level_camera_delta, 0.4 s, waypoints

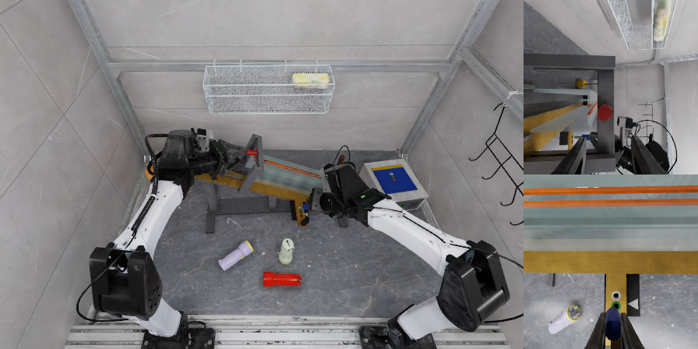R 154 716 476, -41 75 52, 89 45 5, 15. L -70 574 545, 78 31 55, 36 -93 3, 44. Camera 896, 0 77 63, 100 0 0

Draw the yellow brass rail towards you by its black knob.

R503504500502501498485 L497498501502499500501
